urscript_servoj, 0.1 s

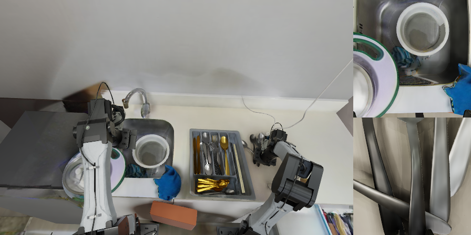R joints -24 109 69 -38 -2 -7, 349 -380 18, 20 -5 -98, -30 -95 -2, 23. L joints 13 78 98 -85 6 12, 274 277 293, 43 -1 -90, 0 -100 1, 92. Camera -69 72 877, 63 0 -78, 3 -100 3
servoj([-0.4271, 1.8946, 1.1980, -0.6693, -0.0382, -0.1153]) # right
rq_move(191) # right
servoj([0.2317, 1.3582, 1.7077, -1.4857, 0.1105, 0.2111]) # left
rq_move(0) # left

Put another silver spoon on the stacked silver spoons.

servoj([-0.4289, 1.8670, 1.2336, -0.7133, -0.0243, -0.1217]) # right
rq_move(190) # right
